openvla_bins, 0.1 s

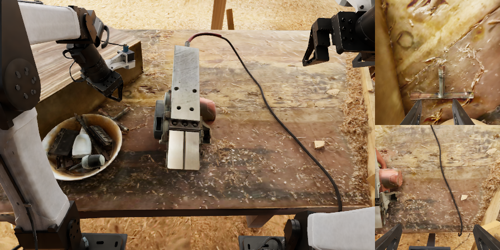R 271 -120 407, -3 21 98, 100 3 3, 95. L -222 -89 658, 12 49 86, 78 50 -39, 40. Camera 542, 2 -63 -77

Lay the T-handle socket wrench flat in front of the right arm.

128 128 128 128 128 128 255 129 129 130 128 128 128 107
